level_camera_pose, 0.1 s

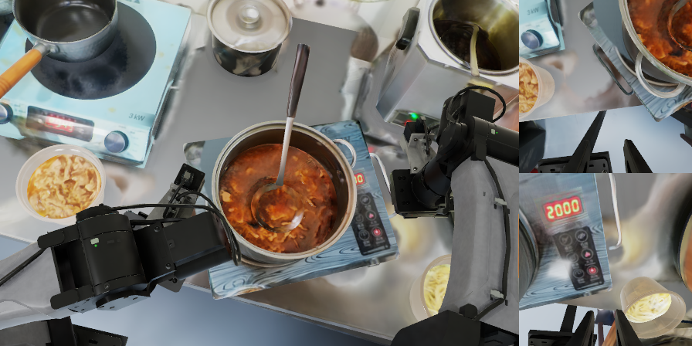R 339 686 248, 10 99 4, 99 -10 4, 22. L -47 652 170, 10 90 42, 92 8 -39, 32. Camera 872, 12 91 39, 99 -13 0
R585671312510599504599490504022 L488663292510590542592508461032

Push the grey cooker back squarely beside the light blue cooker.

R590684312507599492599494516010 L498672285509584554595509470012
